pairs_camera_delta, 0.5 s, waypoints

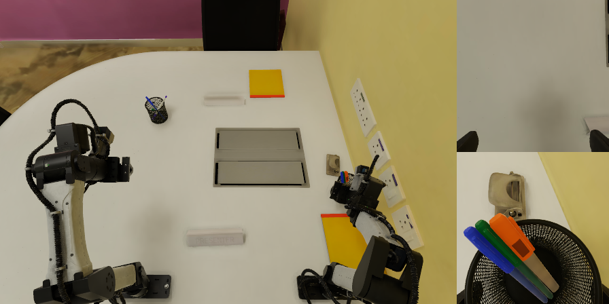R 451 139 970, 22 -20 96, 96 23 -17, 93. L -335 53 759, 4 9 100, 100 -1 -4, 94. Camera 975, -1 -54 -84

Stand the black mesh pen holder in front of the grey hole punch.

R: position x=-35 y=+9 z=-117 rotation rx=+0.7 ry=+0.1 rz=+0.1 grip=+1 | L: position x=+0 y=+0 z=+0
